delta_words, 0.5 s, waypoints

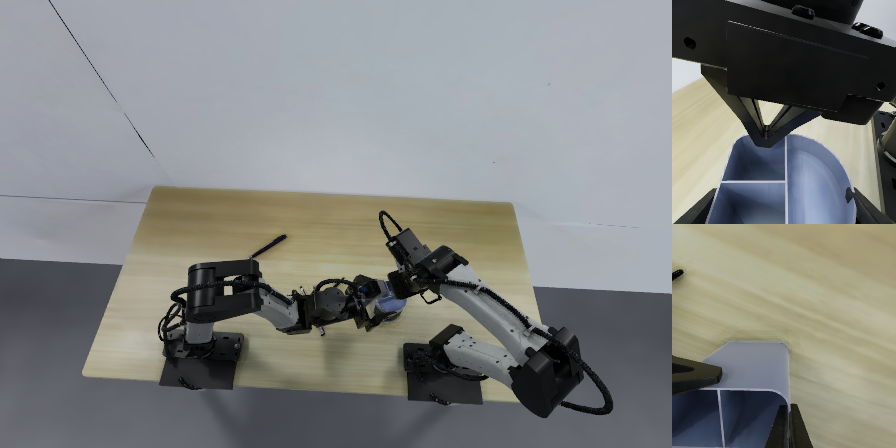R 179 867 324, -7 97 22, 95 -1 32, 2. L 133 875 292, 93 23 30, 31 0 -95, 81. Camera 979, 1 86 50, 100 -1 0

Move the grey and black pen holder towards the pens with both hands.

R right 3 down 9 away 1 tipaway 1 tipleft 1 close 2 L left 3 down 23 tipnear 1 ccw 1 tipleft 1 close 7
